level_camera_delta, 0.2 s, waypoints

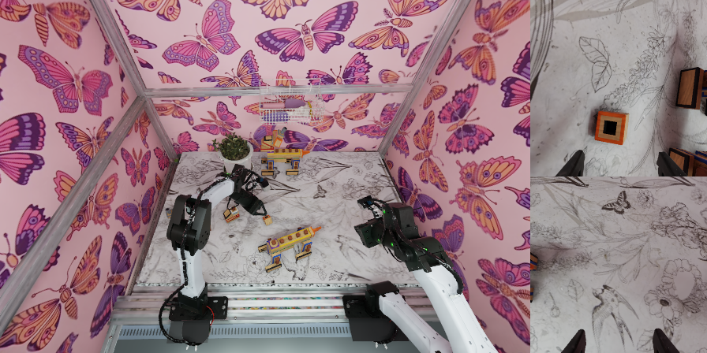R 324 700 335, -11 76 64, 94 -13 33, 49. L -29 834 474, 63 78 -7, 50 -46 -73, 52. Camera 908, -1 79 62, 100 2 0

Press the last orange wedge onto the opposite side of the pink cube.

R500500500500500500501 L507509505504498499501
